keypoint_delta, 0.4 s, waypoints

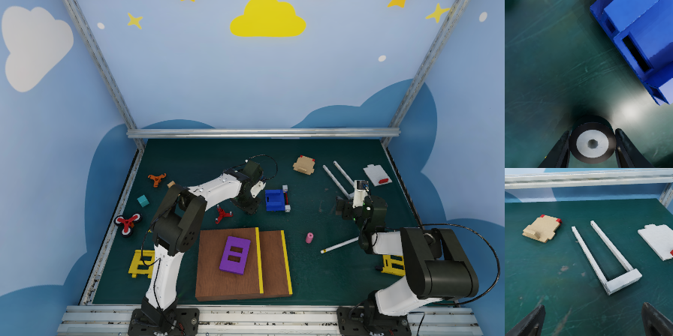R 349 814 509, 0 45 90, 100 1 -1, 92. L -22 869 505, 14 97 18, 81 0 -59, 41. Camera 892, -1 78 63, 100 1 0

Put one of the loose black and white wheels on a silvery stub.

R500500500495499500504500500 L499483498471499531537498483
